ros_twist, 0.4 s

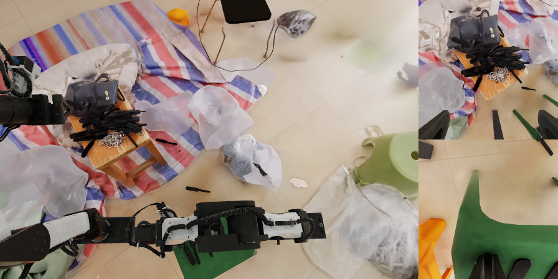R -15 73 -100, 0 0 -100, 51 -86 0, 9. L 273 353 312, 49 -2 -87, 0 -100 2, 94. Camera -33 -48 837, 38 0 -92, -2 -100 -1

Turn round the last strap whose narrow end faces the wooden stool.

right_twist: {linear: {x: 0.000, y: -0.002, z: 0.027}, angular: {x: -0.01, y: 0.00, z: 0.00}}
right_gripper: {position: 0.000}
left_twist: {linear: {x: 0.000, y: 0.000, z: 0.000}, angular: {x: 0.00, y: 0.00, z: 0.00}}
left_gripper: {position: 0.094}
